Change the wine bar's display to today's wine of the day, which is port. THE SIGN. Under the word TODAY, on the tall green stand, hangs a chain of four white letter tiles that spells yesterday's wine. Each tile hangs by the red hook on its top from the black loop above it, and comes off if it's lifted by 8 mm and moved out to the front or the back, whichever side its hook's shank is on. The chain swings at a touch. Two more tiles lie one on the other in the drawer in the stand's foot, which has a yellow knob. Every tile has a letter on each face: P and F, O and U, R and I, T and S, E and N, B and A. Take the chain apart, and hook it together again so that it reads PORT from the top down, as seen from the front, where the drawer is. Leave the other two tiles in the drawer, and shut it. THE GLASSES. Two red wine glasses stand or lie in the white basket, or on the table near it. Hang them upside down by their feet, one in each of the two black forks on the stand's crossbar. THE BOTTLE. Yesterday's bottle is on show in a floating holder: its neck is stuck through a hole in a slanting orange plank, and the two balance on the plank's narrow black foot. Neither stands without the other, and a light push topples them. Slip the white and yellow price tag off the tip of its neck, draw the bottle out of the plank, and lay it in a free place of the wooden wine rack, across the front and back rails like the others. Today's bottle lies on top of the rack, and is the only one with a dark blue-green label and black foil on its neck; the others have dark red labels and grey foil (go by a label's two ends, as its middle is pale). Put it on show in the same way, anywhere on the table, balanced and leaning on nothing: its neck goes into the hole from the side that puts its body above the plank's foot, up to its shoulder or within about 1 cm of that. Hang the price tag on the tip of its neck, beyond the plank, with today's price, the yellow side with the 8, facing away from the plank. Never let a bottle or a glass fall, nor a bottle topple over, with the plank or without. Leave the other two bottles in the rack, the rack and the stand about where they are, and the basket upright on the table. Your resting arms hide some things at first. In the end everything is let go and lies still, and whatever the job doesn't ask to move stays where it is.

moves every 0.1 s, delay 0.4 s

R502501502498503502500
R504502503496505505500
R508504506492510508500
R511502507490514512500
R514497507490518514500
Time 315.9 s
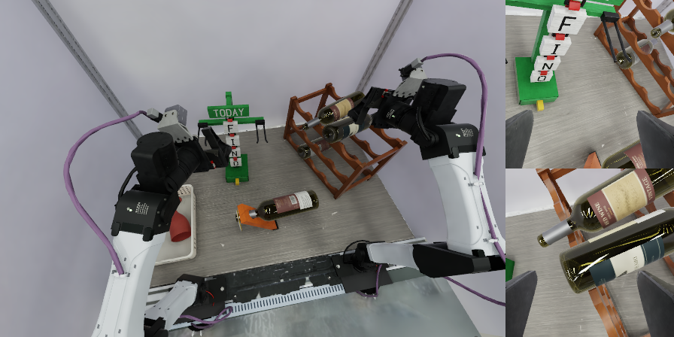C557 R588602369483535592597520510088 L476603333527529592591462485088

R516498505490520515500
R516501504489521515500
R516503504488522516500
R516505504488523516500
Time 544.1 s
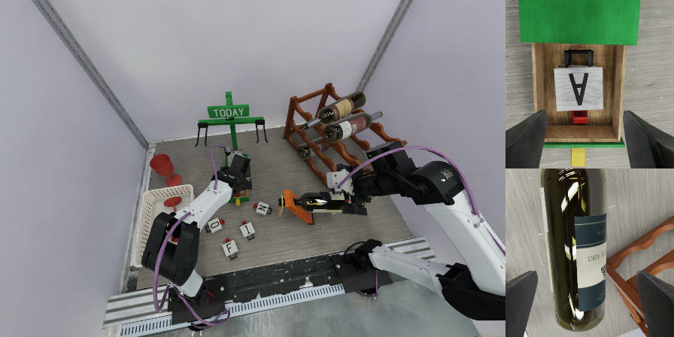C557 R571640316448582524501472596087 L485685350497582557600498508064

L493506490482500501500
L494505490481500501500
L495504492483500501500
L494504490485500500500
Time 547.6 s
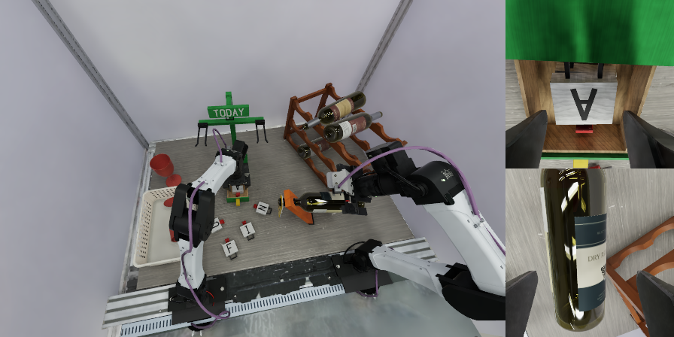C557 R571640316448582524501472596087 L484695349498597523599499512064

L499504500
hold
hold
hold
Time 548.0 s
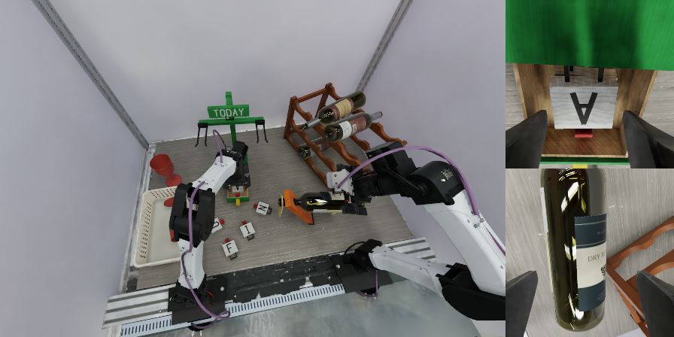C557 R571640316448582524501472596087 L484697349498597523599499513064

hold
hold
hold
L500500499499501500478
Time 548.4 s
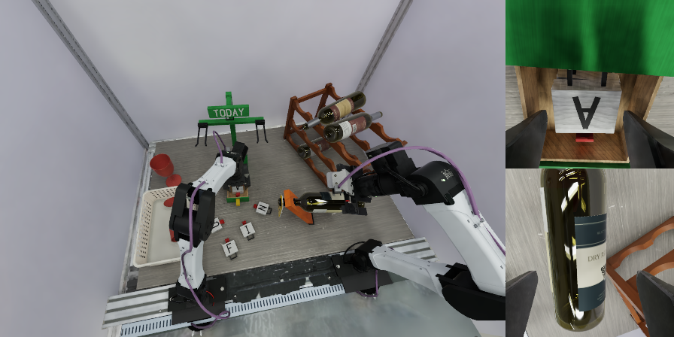C557 R571640316448582524501472596087 L483697349497597524599499515064

L500500499499501500478
L500500499499501500484
L501500499499501500493
L501500499499501500493
L500500499499500500494
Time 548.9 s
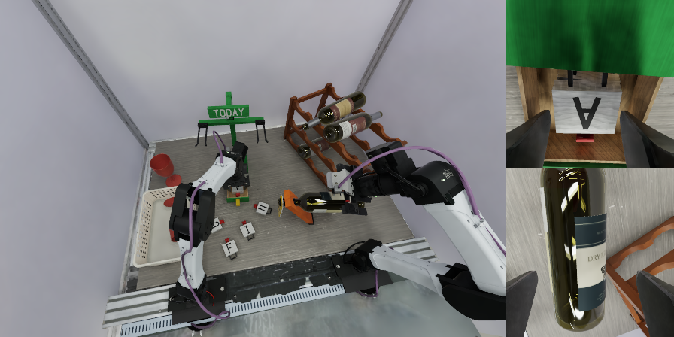C557 R571640316448582524501472596087 L483697349497597524599500515049

L500489499499500500504
L500479499
L500468499499500500490
L501459501
L499462499502496499504
L496469496501492499500
L492478492501485500500
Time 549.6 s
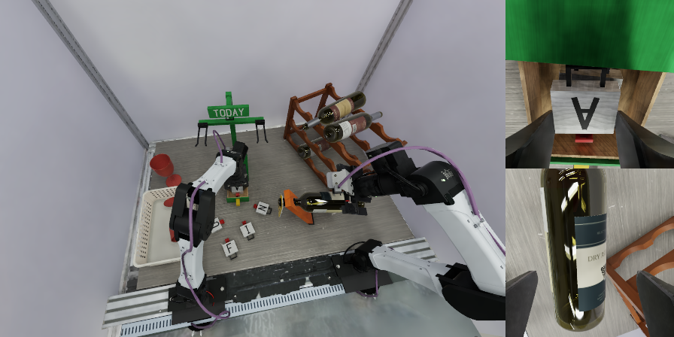C557 R571640316448582524501472596087 L483695349496598522599500515049

L490480493503479500500
L487482496504474500500
L485484495505471500500
L482486493504468501500
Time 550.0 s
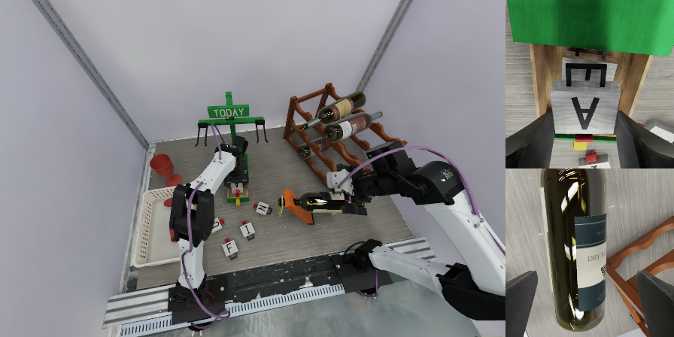C557 R571640316448582524501472596087 L483690348495598519598501518049

L481487492504467501500
L481486494504467501500
L482486494504467502500
L482483494504467502500
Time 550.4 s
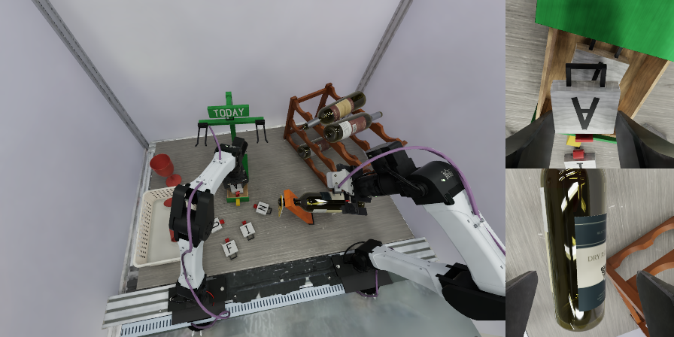C557 R571640316448582524501472596087 L481691346490598517592503539049

L482482495503467503500
L481480495503467503500
L480478497503467504500
L480476499504467504500
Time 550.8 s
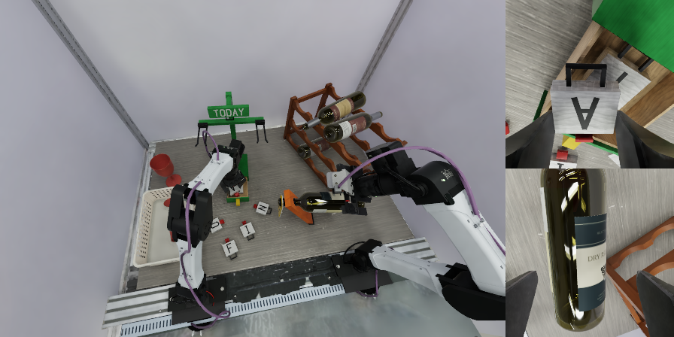C557 R571640316448582524501472596087 L478692345484598513578505563049

L480475500505467505500
L478480497505467505500
L476483493505467506500
L474487490507468505500
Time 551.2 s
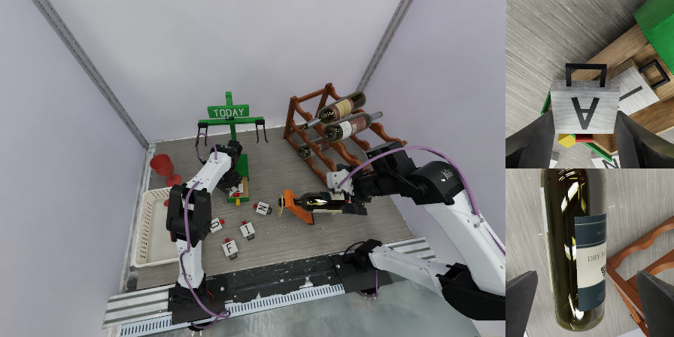C557 R571640316448582524501472596087 L475690343478597508557506582049

L472489486508468505500
L471493482509468504500
L471494485512468503500
L473498492512470500500
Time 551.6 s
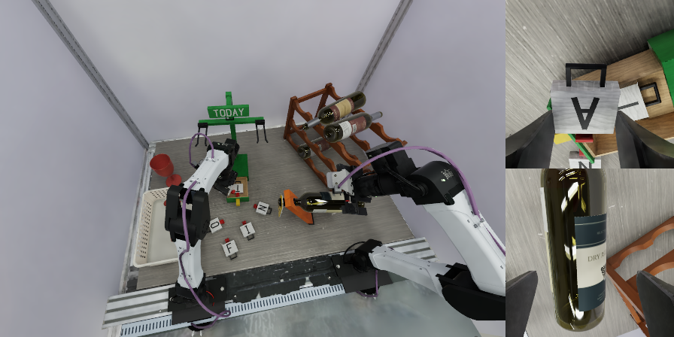C557 R571640316448582524501472596087 L471689343473596503532506594049

L476502496510471497500
L481507500506476495500
L487511502503480493500
L495511503503487494500
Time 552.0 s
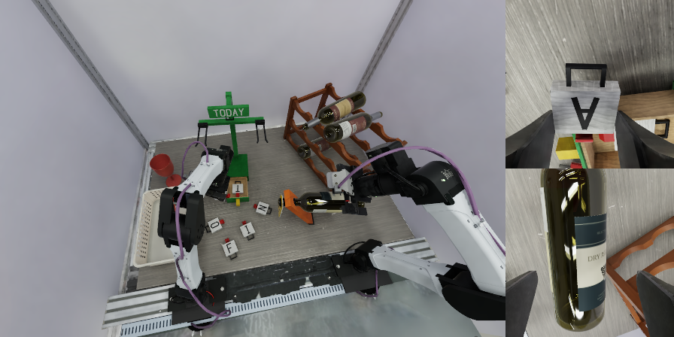C557 R571640316448582524501472596087 L464692336471596499503502600049

L500513502502492496500
L501515498501495497500
L500515498500497498500
L499510498500497498500
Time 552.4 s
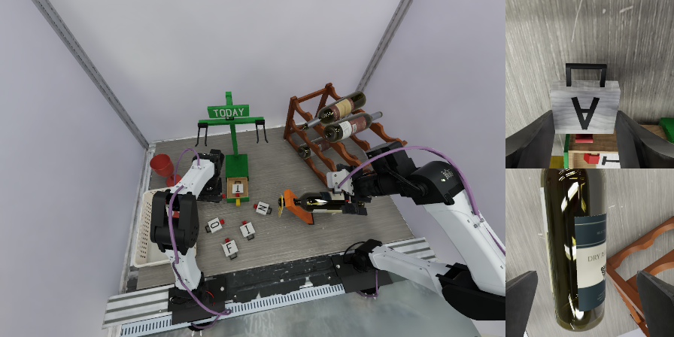C557 R571640316448582524501472596087 L460694337474597497486499599049

L499509499
L499509498
L498511496
L498512496
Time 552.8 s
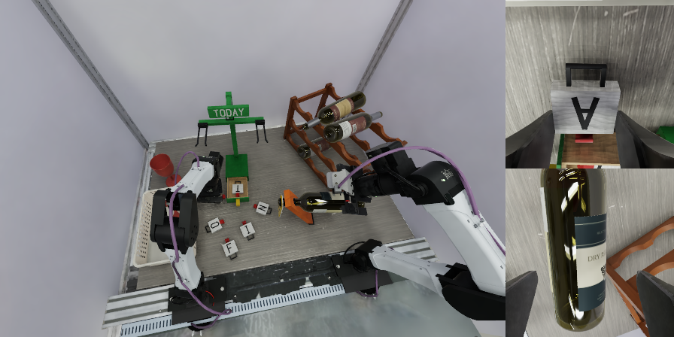C557 R571640316448582524501472596087 L461699337476597498484498599049

L498509496
L498505497
L498502497
L498502496
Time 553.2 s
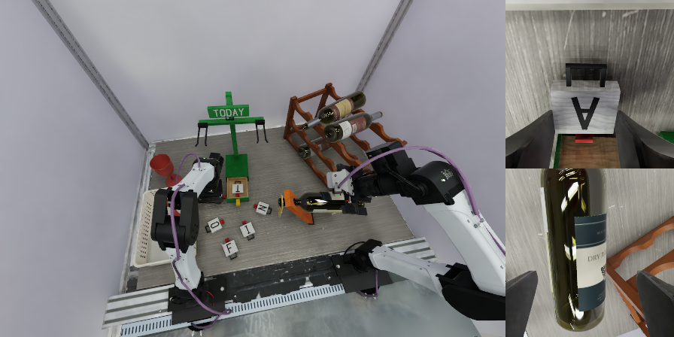C557 R571640316448582524501472596087 L461701337476597498484498599049

L498501496
L498501495
L497501495
L497501496
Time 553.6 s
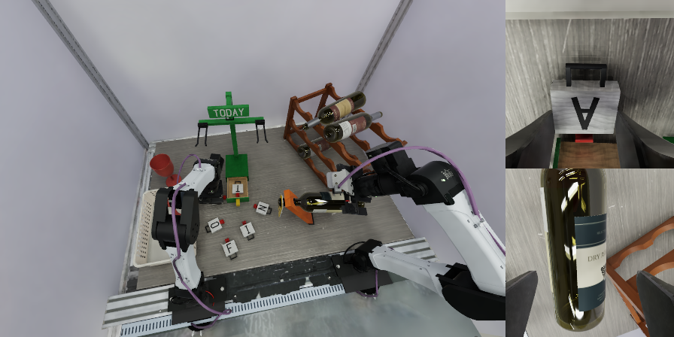C557 R571640316448582524501472596087 L461702337476597498484498599049

L498499498
L499499498
L499499498
L499499498500500501518
L499499498500500501518
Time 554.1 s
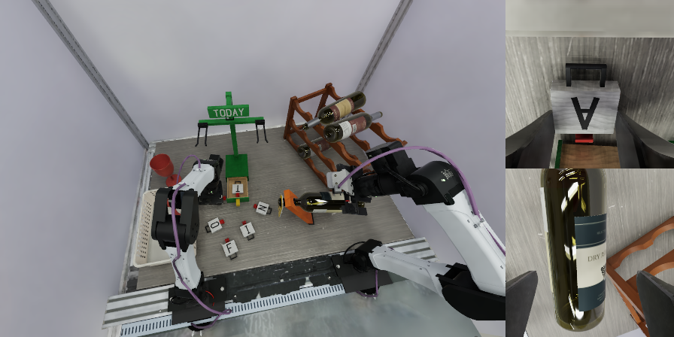C557 R571640316448582524501472596087 L461703337477597497482499598049

L499498499500500501515
L499497502
L500497503
L500497503
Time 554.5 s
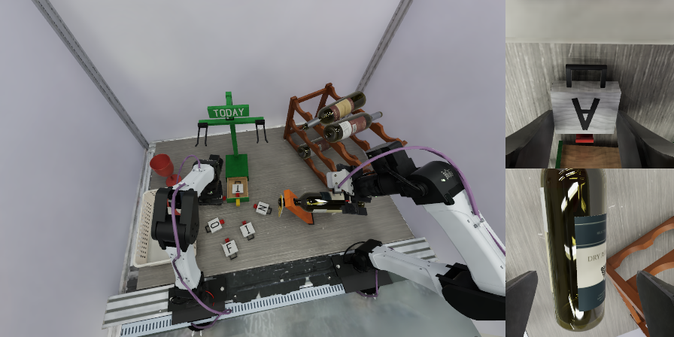C557 R571640316448582524501472596087 L460703336477597496482500598065

L500497503
L499486502
L499474502
L502467501501503501500
L505460502502505501500
L511463503502511501493
L517469501501517502493
L521475504500524502494
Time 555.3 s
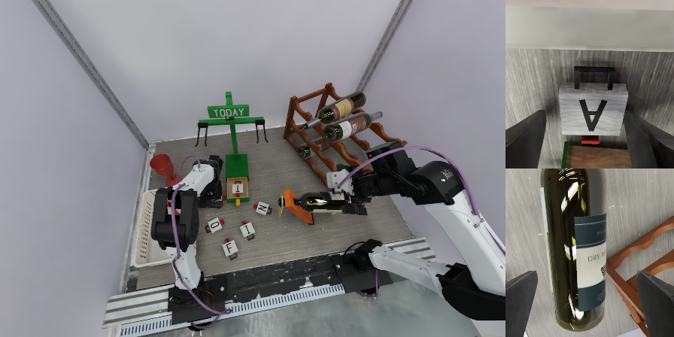C557 R571640316448582524501472596087 L460701335477597495482501598066

L523478506500529502500
L520480511500531501500
L516484513499532501500
L513490513498533501500
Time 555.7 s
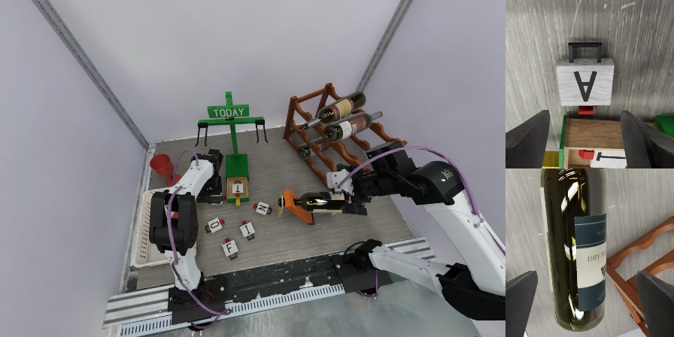C557 R571640316448582524501472596087 L463693336476597498490499599060

L513496513497534501500
L513502511495534501500
L513504512495534500500
L515503513497535499500
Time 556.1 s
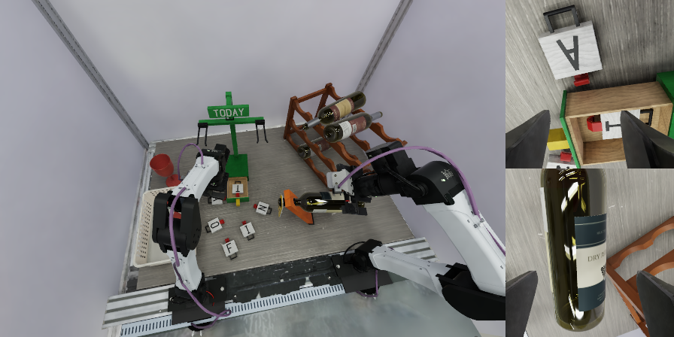C557 R571640316448582524501472596087 L468687340477597507515497599059

L516502513498535498500
L519501513499535497500
L521502514500535497500
L523502515501535497500
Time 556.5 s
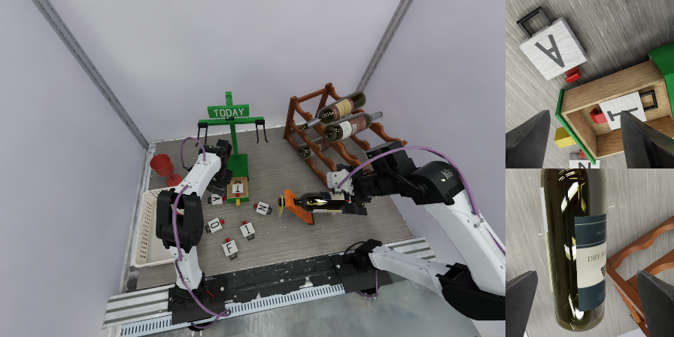C557 R571640316448582524501472596087 L469687343478597509542501591059

L523502515501535497500
L524501516502535497500
L524501516503535497500
L525501515503535497500
